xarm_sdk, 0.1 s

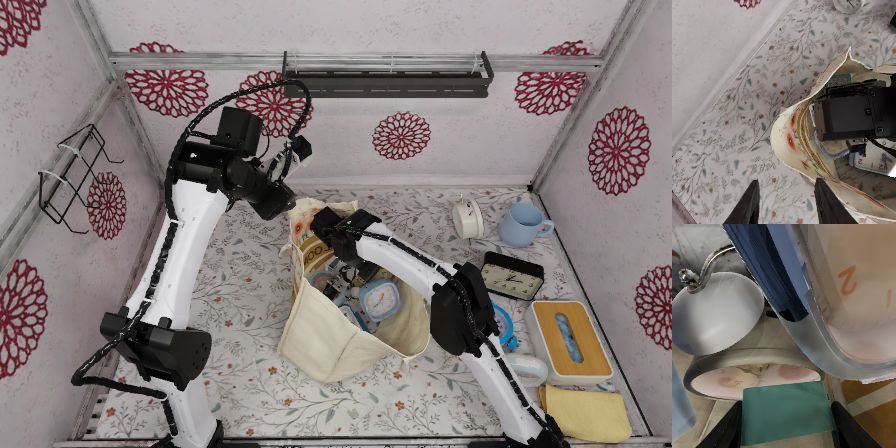R 421 -19 81, 41 -26 -88, 68 73 9, 62. L 401 157 334, 49 -36 -80, -76 -63 -18, 41. Camera -128 62 891, 64 -1 -77, -1 -100 0
right.set_servo_cartesian([421.1, -18.7, 81.3, 173.9, 28.3, 134.3])
right.set_gripper_position(557)
left.set_servo_cartesian([401.4, 156.6, 334.1, -167.4, -35.3, -57.5])
left.set_gripper_position(372)

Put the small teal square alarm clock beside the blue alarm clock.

right.set_servo_cartesian([417.3, -16.9, 88.6, 169.2, 27.9, 134.2])
right.set_gripper_position(373)
left.set_servo_cartesian([401.3, 156.4, 334.1, -167.4, -35.3, -57.5])
left.set_gripper_position(375)
